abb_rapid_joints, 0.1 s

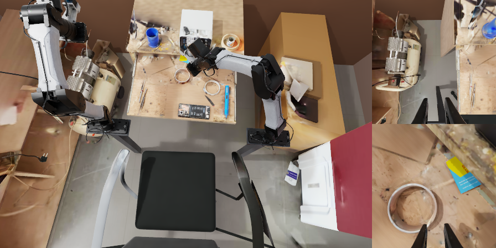R joints 51 122 91 -29 1 1, 327 9 71, 32 38 -87, 76 -65 0, 23. L joints 13 77 98 -83 6 11, 277 445 318, 47 1 -88, 0 -100 -1, 23. Camera -267 4 985, 30 1 -95, 7 -100 1
T_ROB_R: MoveAbsJ [51.5,122.1,91.5,-29.3,1.0,1.4], vmax, fine, tool0;
T_ROB_R: g_MoveTo 22.9;
T_ROB_L: MoveAbsJ [13.1,76.9,97.8,-83.4,5.8,11.1], vmax, fine, tool0;
T_ROB_L: g_MoveTo 22.6;

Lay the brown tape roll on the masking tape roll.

T_ROB_R: MoveAbsJ [51.4,126.1,93.0,-26.6,0.8,1.3], vmax, fine, tool0;
T_ROB_R: g_MoveTo 23.0;
T_ROB_L: g_MoveTo 23.6;
